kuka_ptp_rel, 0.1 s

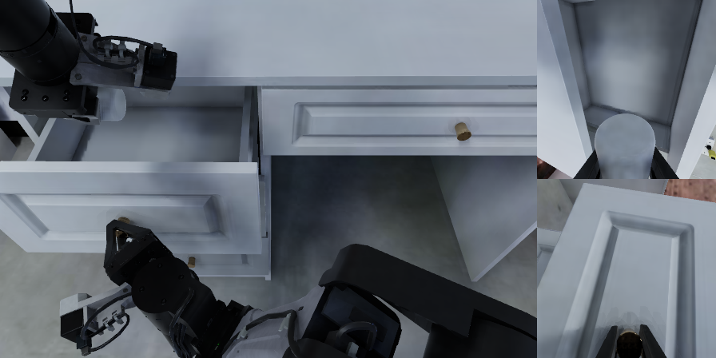R joints 62 120 54 60 19 -96, 298 221 -134, 73 67 -12, -1 18 98, 21. L joints -2 100 116 -82 -1 88, 383 223 26, 39 2 -92, -92 0 -39, 40. Camera 48 14 321, 60 1 -80, 1 -100 0

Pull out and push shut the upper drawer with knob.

R: PTP_REL {A1 0.90, A2 -0.36, A3 -0.56, A4 0.16, A5 0.99, A6 0.12}
R: GRIP(0.0)
L: GRIP(0.4)
